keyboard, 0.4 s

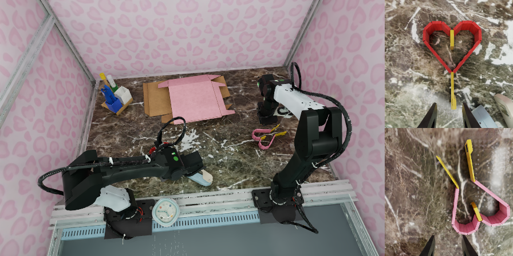R 306 784 508, 11 99 7, 4 7 -100, 33. L -122 799 305, -25 86 44, 87 0 50, 30. Camera 869, -2 85 52, 100 3 0

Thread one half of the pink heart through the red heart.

R> f5 s5 k1
